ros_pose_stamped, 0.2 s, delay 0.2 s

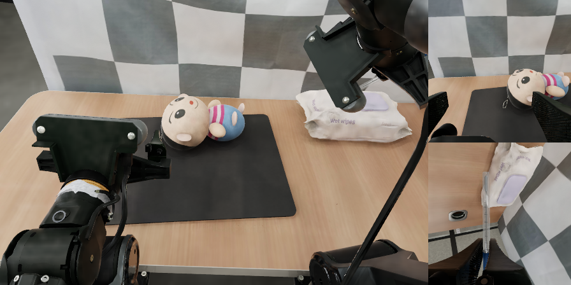R 247 -236 242, 51 -53 -68, 86 34 38, 7. L 177 160 153, 98 3 -21, 1 -100 -6, 100. Camera -156 11 467, 72 2 -69, 4 -100 1
right_pose: {position: {x: 0.2467, y: -0.2357, z: 0.2416}, orientation: {x: 0.570, y: 0.716, z: -0.052, w: 0.399}}
right_gripper: {position: 0.0071}
left_pose: {position: {x: 0.1769, y: 0.1604, z: 0.1530}, orientation: {x: -0.777, y: 0.014, z: -0.628, w: 0.029}}
left_gripper: {position: 0.0998}

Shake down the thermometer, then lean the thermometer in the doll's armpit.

right_pose: {position: {x: 0.2701, y: -0.2396, z: 0.1817}, orientation: {x: 0.585, y: 0.731, z: -0.107, w: 0.336}}
right_gripper: {position: 0.0000}
left_pose: {position: {x: 0.1770, y: 0.1604, z: 0.1531}, orientation: {x: -0.777, y: 0.014, z: -0.629, w: 0.029}}
